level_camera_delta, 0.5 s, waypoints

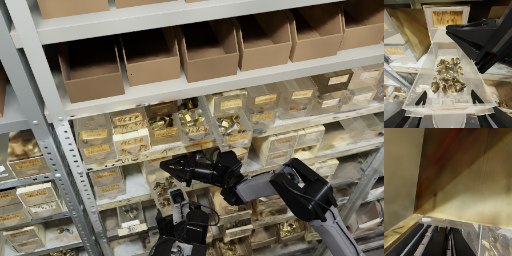R -80 878 653, -98 -13 12, -12 99 5, 5. L -52 948 554, -34 33 88, 93 0 36, 83. Camera 979, 0 74 67, 100 0 0

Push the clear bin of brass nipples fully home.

R500507491495497496497 L501478496502499500490
